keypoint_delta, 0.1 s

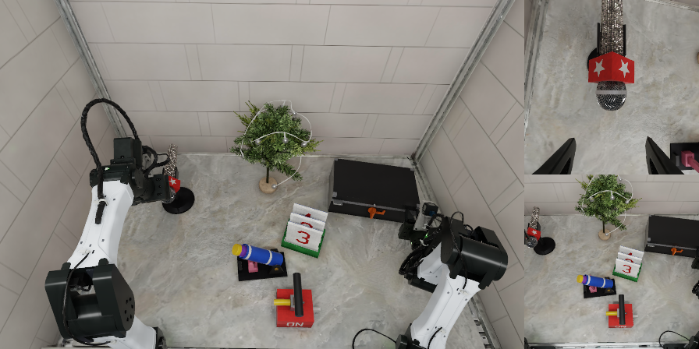R 498 838 549, 16 15 98, -99 0 17, 31. L -286 696 516, 3 86 51, 99 -10 11, 66. Camera 922, 1 76 65, 100 -1 0

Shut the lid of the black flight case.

R500502498497503500506503499 L500500500504500501496500499
